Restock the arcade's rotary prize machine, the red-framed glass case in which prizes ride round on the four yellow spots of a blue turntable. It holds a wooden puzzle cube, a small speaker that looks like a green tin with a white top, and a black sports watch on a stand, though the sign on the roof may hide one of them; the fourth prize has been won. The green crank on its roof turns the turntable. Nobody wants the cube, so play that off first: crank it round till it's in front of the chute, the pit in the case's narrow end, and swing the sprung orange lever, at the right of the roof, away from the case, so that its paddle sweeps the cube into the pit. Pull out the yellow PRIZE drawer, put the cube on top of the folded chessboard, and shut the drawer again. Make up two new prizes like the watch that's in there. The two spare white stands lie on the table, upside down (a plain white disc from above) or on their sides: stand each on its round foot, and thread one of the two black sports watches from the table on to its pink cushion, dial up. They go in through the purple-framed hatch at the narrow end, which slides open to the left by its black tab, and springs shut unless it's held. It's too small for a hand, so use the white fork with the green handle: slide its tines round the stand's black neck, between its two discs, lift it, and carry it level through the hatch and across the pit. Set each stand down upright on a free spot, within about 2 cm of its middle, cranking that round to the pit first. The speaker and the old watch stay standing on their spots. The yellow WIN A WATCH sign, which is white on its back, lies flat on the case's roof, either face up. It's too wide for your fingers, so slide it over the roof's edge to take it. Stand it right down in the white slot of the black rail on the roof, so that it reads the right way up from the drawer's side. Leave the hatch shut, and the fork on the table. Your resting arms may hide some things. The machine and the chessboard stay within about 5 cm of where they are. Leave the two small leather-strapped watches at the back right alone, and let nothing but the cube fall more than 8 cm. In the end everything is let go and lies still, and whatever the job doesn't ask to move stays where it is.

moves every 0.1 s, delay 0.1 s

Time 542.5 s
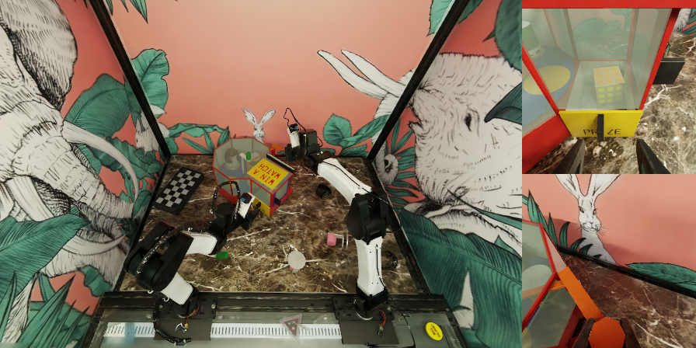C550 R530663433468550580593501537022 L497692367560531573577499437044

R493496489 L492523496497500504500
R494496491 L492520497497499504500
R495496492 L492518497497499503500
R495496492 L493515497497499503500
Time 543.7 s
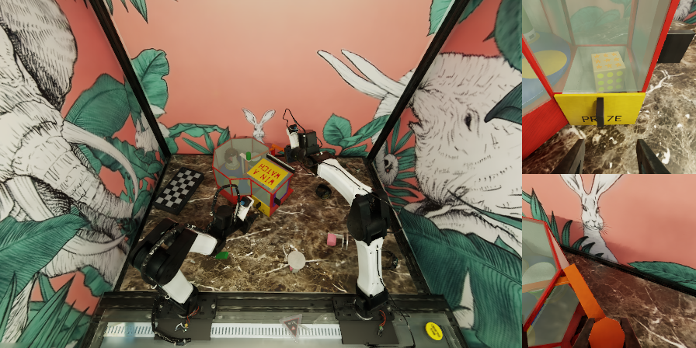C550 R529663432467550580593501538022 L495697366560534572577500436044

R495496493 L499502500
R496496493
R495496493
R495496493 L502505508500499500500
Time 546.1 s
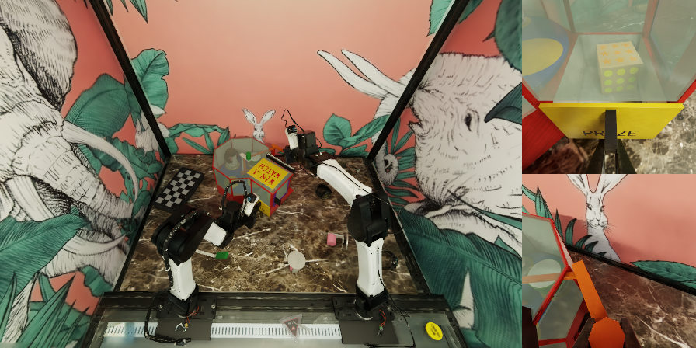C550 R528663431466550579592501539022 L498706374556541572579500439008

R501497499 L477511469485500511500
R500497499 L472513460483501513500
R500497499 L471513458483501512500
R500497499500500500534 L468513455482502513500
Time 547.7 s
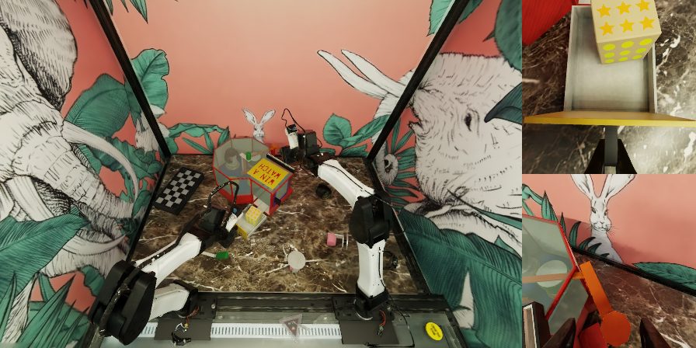C550 R528659426465549580592501540054 L474706344534581547579502439008

R508492480 L496497493
R505499484 L496497493
R504506487496499499500 L497497494
R504510489496499499500 L499497497
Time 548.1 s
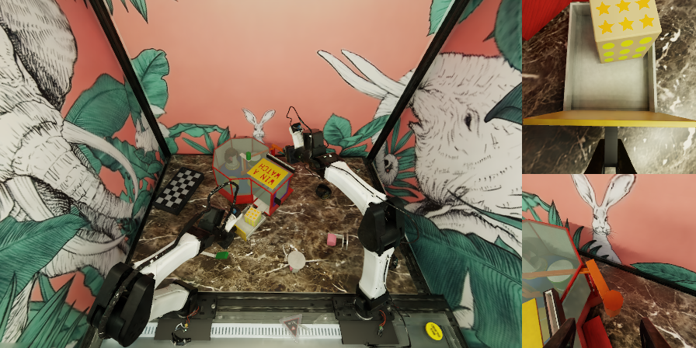C550 R530654422464547581592501540054 L472706342533583545579502439008

R504510488496499499500 L502497500
R503508488497499499500 L503497501
R503504488 L503497502
R502503489 L503497502
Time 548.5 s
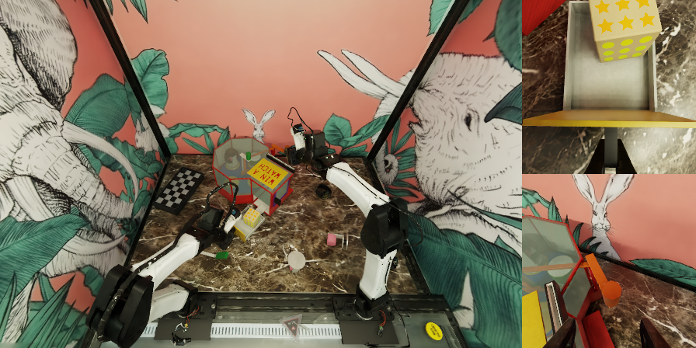C550 R531653420465548580592501540054 L472706342533583545579503438008

R501506491 L503498502
R500509493497499499500 L503498502
R500512494497499499500 L503498502
R500513495496499499500 L503497502
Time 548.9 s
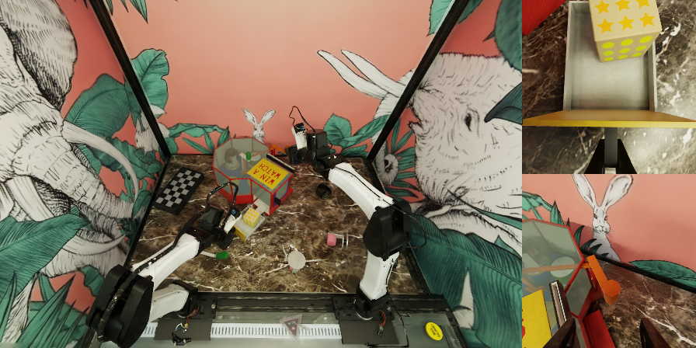C550 R532652419465547581592501540054 L472706342533583545579503438008

R499512495497499499500 L503497502
R499510496 L503498501
R499509496 L503498501
R499505497 L503498502
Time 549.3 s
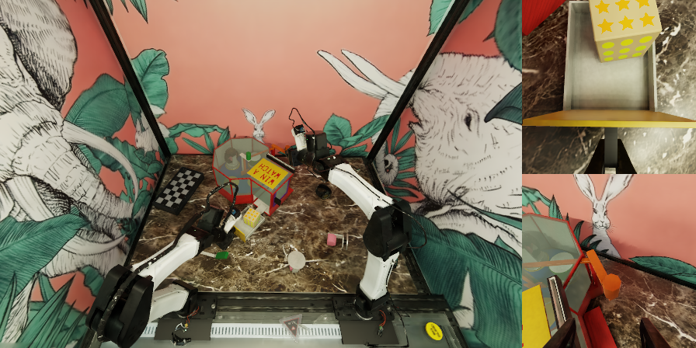C550 R532655418465550579592501540054 L472706342533583545579503438008

R499501498 L502498502
R499498499 L502498502
R499498500 L502498502
L503498501
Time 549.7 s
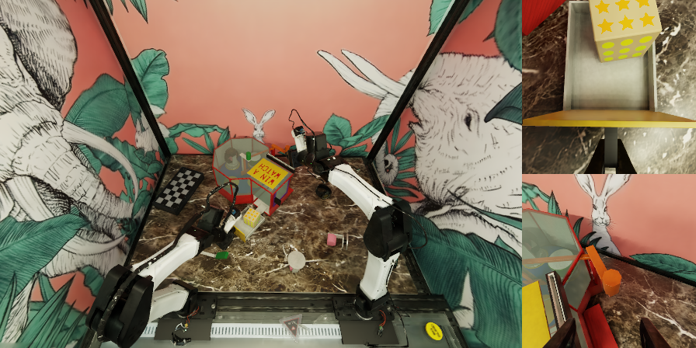C550 R532655418465550579592501540054 L472706342533583545579503438008

L502498501
L502498502
L502498502501500499532
L502498502501500499532
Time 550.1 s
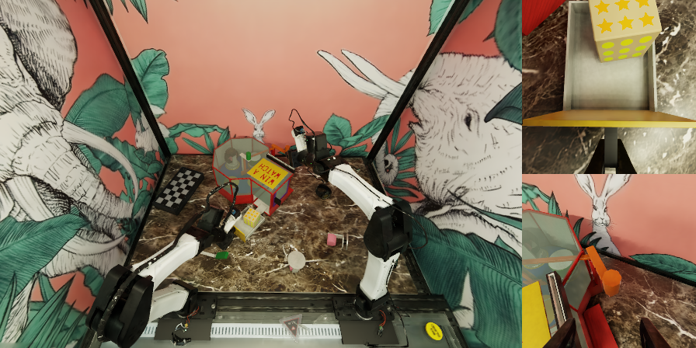C550 R532655418465550579592501540054 L473704343535581547578502437020

L497503498499498501520
L489518490493497506500
L488521488491497506500
L488521488491497506500
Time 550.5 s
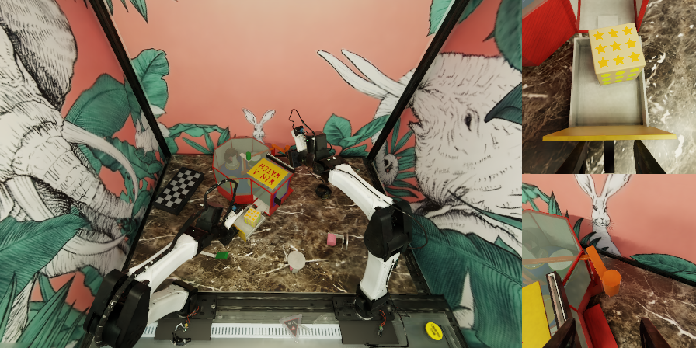C550 R532655418465550579592501540054 L475700346539577551577503436039

L485511482490496507500
L483498478491496506500
L488479490497493503505
L496462506503491500505
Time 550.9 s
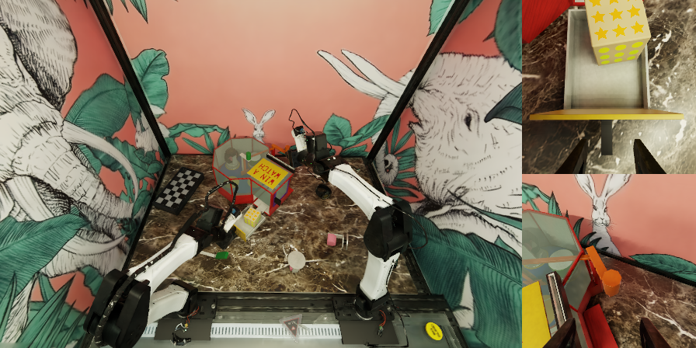C550 R532655418465550579592501540054 L472700341534582546579502439042

L509461522506490498520
L519469528506490497518
L526478528505491496510
L519486523504492497500
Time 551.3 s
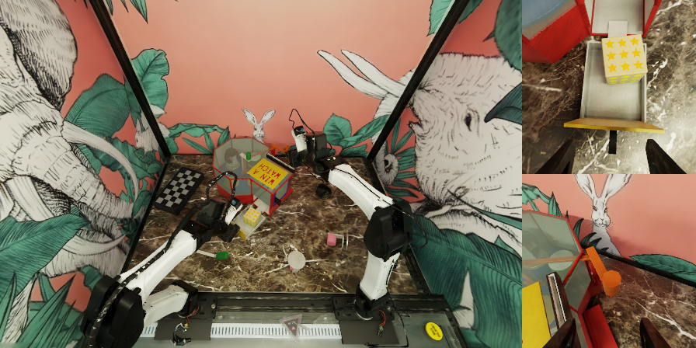C550 R532654418465550579592501540054 L477693347532579551582503443061

L519491525505491496514
L520496525505492496514
L523500524505493496508
L521499523505493496500
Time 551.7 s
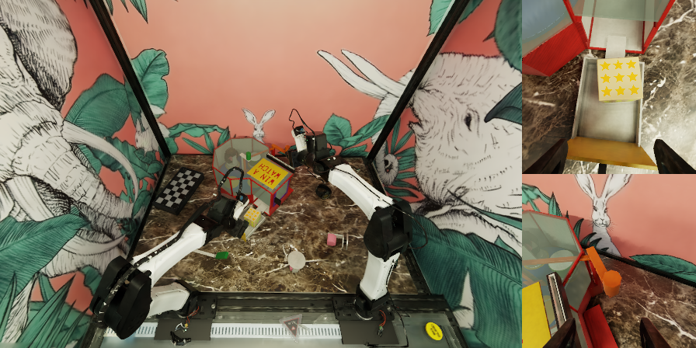C550 R532654418465550579592501540054 L483695352531579553585503447074

L514492519506494496500
L511493517505495496500
L510495514504496497500
L510499512502497498500
